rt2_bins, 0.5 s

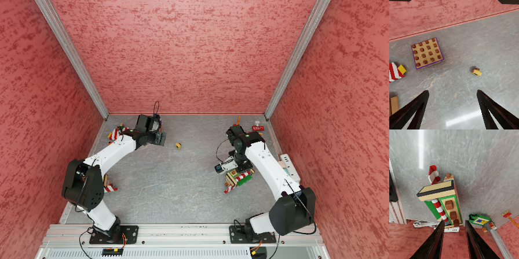R 249 -251 164, 10 -12 -99, 94 34 6, 37. L 437 154 151, 62 -16 -77, -28 -96 -2, 87. Camera -122 -36 893, 63 -1 -77, -1 -100 1

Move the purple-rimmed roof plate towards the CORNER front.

0 128 130 132 140 120 95 154 161 152 110 126 125 153 0
